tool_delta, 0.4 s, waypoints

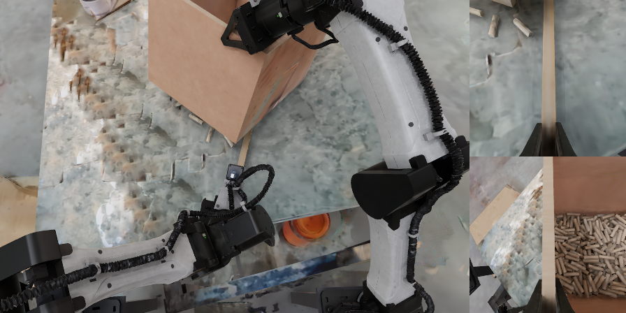R 2 439 391, -65 72 23, 60 30 74, 10. L 10 702 180, 16 74 66, 98 -2 -22, 14. Camera 741, 2 93 37, 100 -2 0

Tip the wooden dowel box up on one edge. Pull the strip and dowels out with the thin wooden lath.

R501498499501501498490 L496501516501498503486
